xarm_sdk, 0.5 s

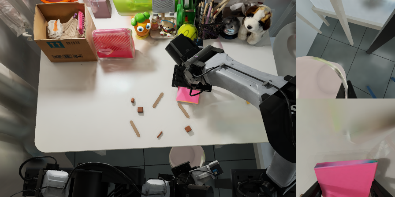R 311 -93 27, 21 0 -98, -15 -99 -3, 70. L 44 -117 -80, 42 -46 -78, -87 -46 -20, 4. Camera -2 -1 851, 30 5 -95, 1 -100 -5
right.set_servo_cartesian([310.9, -92.7, 27.3, -178.1, -11.8, -9.3])
right.set_gripper_position(631)
left.set_servo_cartesian([43.9, -116.5, -80.2, -165.6, -36.2, -70.7])
left.set_gripper_position(40)

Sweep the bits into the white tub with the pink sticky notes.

right.set_servo_cartesian([283.2, -91.9, 21.5, -178.8, -13.5, -10.2])
right.set_gripper_position(574)
left.set_servo_cartesian([43.7, -116.6, -80.2, -165.7, -36.2, -70.6])
left.set_gripper_position(0)
